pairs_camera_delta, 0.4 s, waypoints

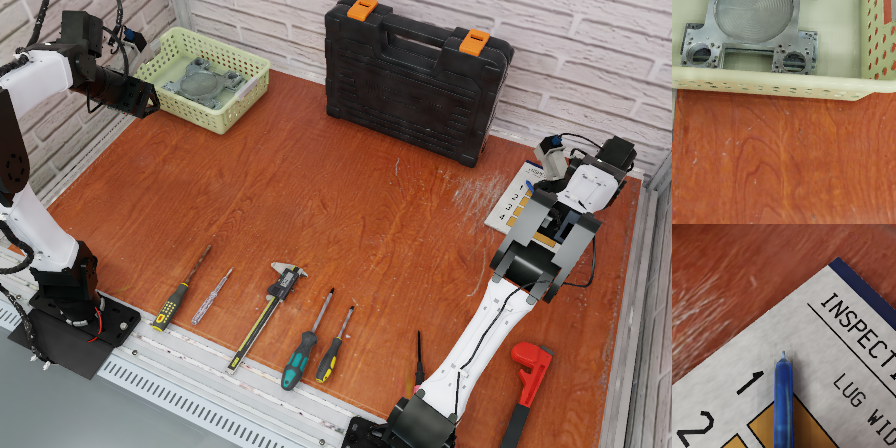R 416 -58 1120, -16 -3 99, 97 -21 15, 8. L -388 -246 1095, 26 3 96, 91 34 -26, 65. Camera 882, 0 -60 -80

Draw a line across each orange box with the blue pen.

R: position x=-1 y=-2 z=-2 rotation rx=+0.0 ry=+0.2 rz=+0.3 grip=+26 | L: position x=+0 y=+0 z=+0 rotation rx=+0.0 ry=+0.1 rz=+0.0 grip=+1
